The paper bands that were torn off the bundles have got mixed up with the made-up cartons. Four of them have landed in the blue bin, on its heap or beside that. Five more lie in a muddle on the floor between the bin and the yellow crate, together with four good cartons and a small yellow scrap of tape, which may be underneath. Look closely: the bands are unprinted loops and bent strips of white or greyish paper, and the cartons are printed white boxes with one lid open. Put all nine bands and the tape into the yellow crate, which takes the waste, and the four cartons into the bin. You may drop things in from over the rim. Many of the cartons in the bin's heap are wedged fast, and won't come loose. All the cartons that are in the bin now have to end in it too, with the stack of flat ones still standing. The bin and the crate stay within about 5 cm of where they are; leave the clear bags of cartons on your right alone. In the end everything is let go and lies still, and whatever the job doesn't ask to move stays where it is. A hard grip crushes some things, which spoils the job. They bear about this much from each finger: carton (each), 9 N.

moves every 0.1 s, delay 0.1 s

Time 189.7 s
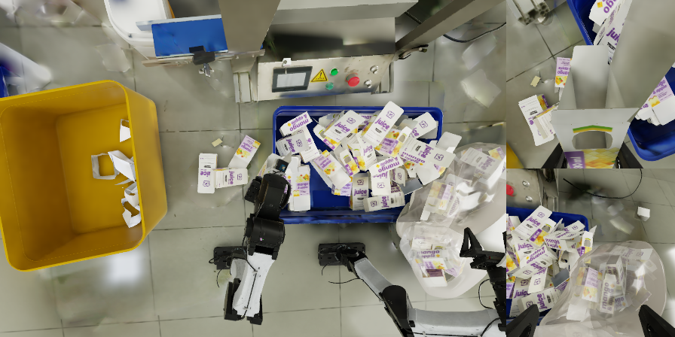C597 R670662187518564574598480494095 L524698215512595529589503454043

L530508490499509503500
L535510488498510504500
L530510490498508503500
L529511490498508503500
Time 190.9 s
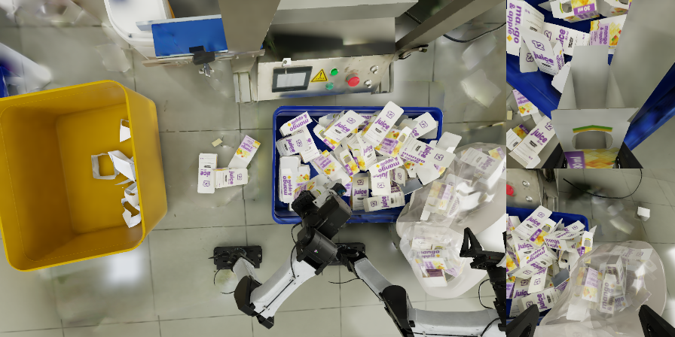C597 R670662187518564574598480494095 L558700202516596524566508425043

L531514491496509505500
L537515489496510506500
L531515490496509506500
L530518490496510506500
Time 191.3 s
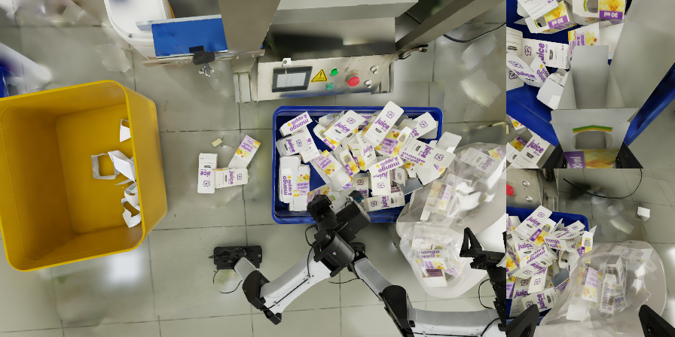C597 R670662187518564574598480494095 L570701198517596521556509418043

L528521489496510507500
L534522489496513508500
L527521491496511507500
L522530492495513509500
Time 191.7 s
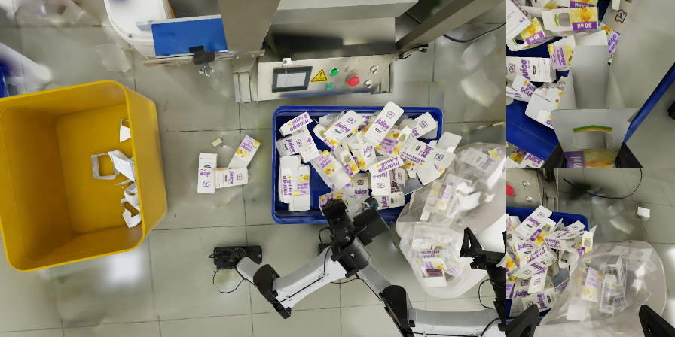C597 R670662187518564574598480494095 L581704194516597518546509412043

L516539493494514510500
L516540494494515510500
L513548496494516510500
L509550497494516510500
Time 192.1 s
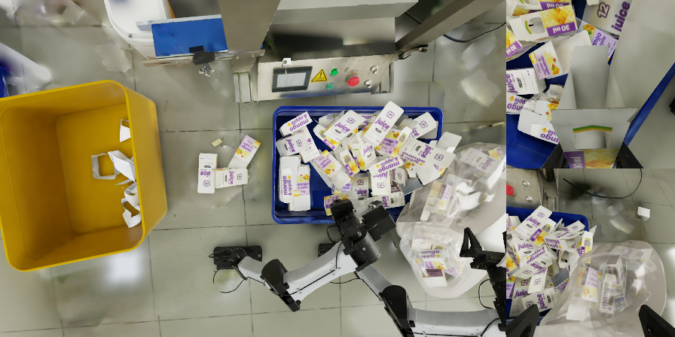C597 R670662187518564574598480494095 L585712192511599513534509406043

L504550499494514509500
L504547500495512508500
L504538500495509506500
L503534500496508505500
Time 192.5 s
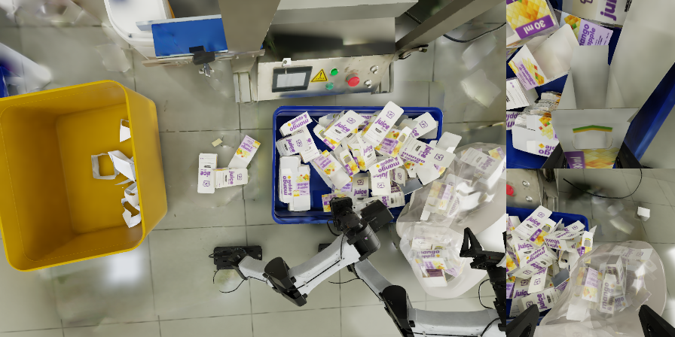C597 R670662187518564574598480494095 L586722192506599510523508403043

L502531499496507505500
L500532497495507506500
L500530497495506506500
L499530497495506506500
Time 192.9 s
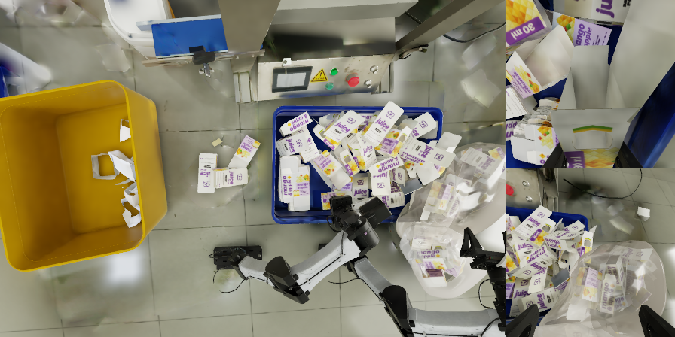C597 R670662187518564574598480494095 L587725193505599510518509402043

L499530496494505506500
L498530496494505506500
L498530496494504506500
L498527495495504505518
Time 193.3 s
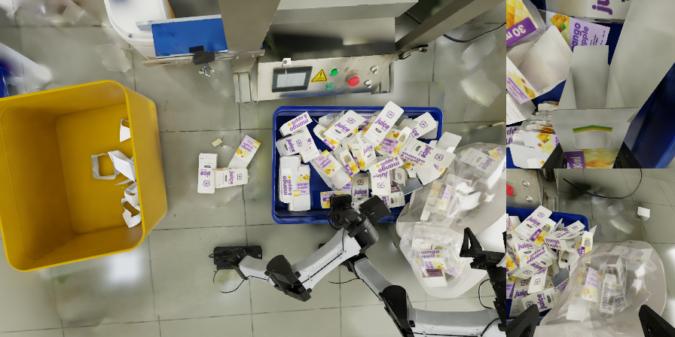C597 R670662187518564574598480494095 L587728193504600509514508401043

L498524495495503505518
L497522495495502504510
L498520496495502504500
L497520495495501504500
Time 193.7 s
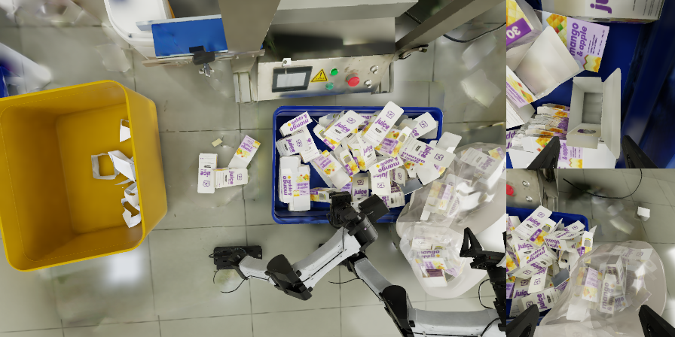C597 R670662187518564574598480494095 L587729193504600509513508401060

L497519495495501504500
L497518495495501504500
L498512497497501503500
L499505498
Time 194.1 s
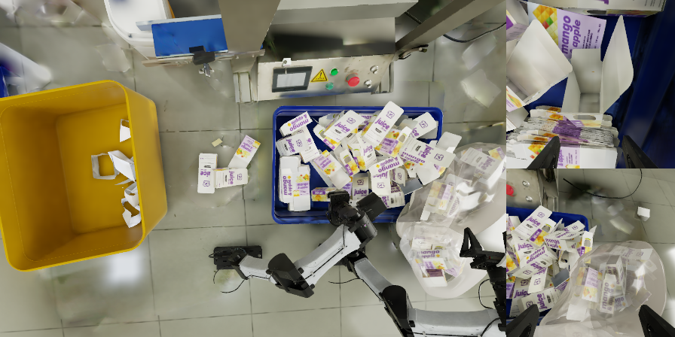C597 R670662187518564574598480494095 L586734192500600505511505401060

hold
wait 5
L500485500501498498500
L500472500502497496500
L499450501505495493500
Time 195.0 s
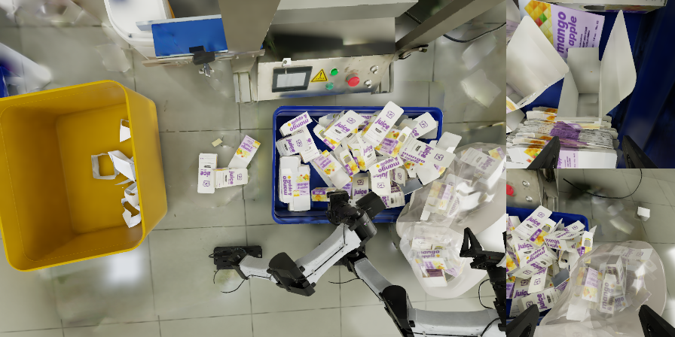C597 R670662187518564574598480494095 L586734192499600504511504401060

L499431502507492490500
L484424507509490488500
L468424512509488488500
L455445515506488492495
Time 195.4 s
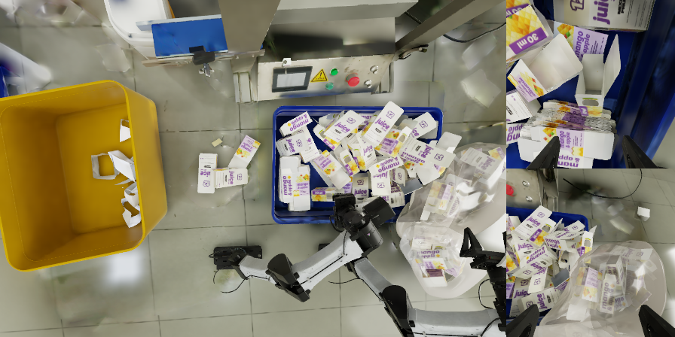C597 R670662187518564574598480494095 L586716193509599511517509402060

L451465521504489495495
L453482521503491498500
L468493512501495500500
L470493513502497499500
